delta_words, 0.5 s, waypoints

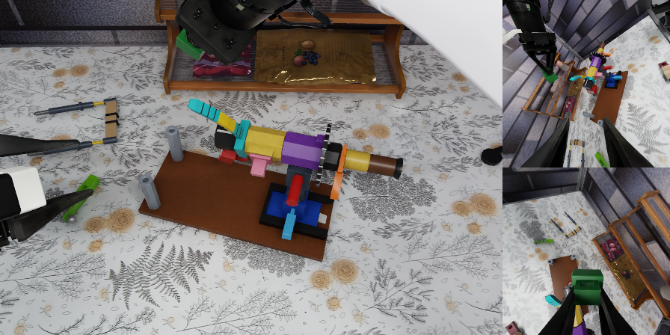R -48 267 385, -43 73 54, 52 -29 80, 30. L -177 328 234, 80 29 52, 20 69 -69, 49. Camera 590, 1 81 59, 100 -1 0

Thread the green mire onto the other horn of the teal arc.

R left 18 up 5 near 8 tipaway 3 ccw 4 tipleft 1 close 30 L right 0 tipaway 0 open 1
